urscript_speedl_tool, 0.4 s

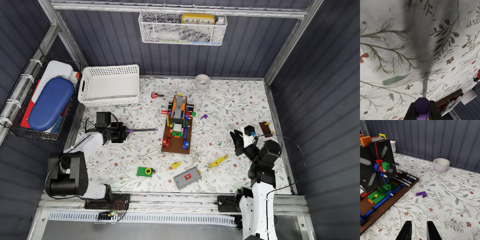R 254 780 366, -46 25 85, 88 1 47, 19. L -264 932 443, 35 81 47, -5 -49 87, 15. Camera 981, 1 88 48, 100 -2 0

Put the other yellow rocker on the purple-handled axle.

speedl(in_tool([0.000, 0.000, 0.000, 0.00, 0.00, 0.00]), a=5) # right
rq_move(207) # right
speedl(in_tool([-0.007, 0.052, 0.040, -0.18, -0.09, 0.23]), a=5) # left
rq_move(255) # left
